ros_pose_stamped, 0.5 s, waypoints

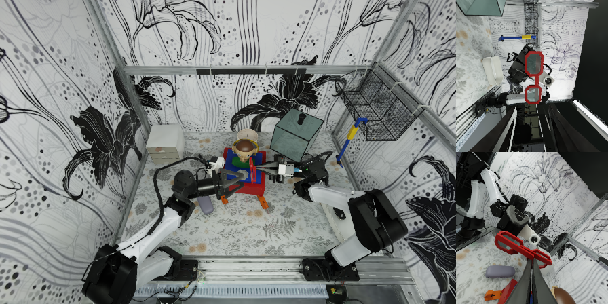R 268 -19 320, -5 98 18, 81 -6 59, 4. L 215 45 317, 17 -98 7, -1 7 100, 47. Camera -137 80 901, 63 1 -77, 0 -100 -1
right_pose: {position: {x: 0.2679, y: -0.0194, z: 0.3195}, orientation: {x: -0.273, y: -0.580, z: -0.676, w: 0.362}}
right_gripper: {position: 0.0045}
left_pose: {position: {x: 0.2150, y: 0.0446, z: 0.3172}, orientation: {x: 0.678, y: 0.060, z: 0.061, w: 0.730}}
left_gripper: {position: 0.0466}

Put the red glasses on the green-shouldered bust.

right_pose: {position: {x: 0.2679, y: -0.0194, z: 0.3196}, orientation: {x: -0.273, y: -0.580, z: -0.677, w: 0.362}}
right_gripper: {position: 0.0000}
left_pose: {position: {x: 0.2213, y: 0.0201, z: 0.3200}, orientation: {x: 0.686, y: 0.052, z: 0.064, w: 0.723}}
left_gripper: {position: 0.0448}
